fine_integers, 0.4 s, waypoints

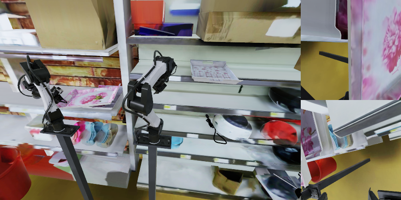R 178 -271 451, 43 44 -79, -22 -79 -57, 43. L 160 359 311, 36 -69 -62, 9 -64 76, 3. Camera -628 -389 855, 85 14 -50, 16 -99 0
17793,-27117,45134,-25045,4641,-4880,4332,16046,35865,31125,22521,2959,3688,301

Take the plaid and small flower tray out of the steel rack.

17609,-33153,45316,-25912,8758,-5613,4248,16561,40100,33114,21637,5923,5813,0
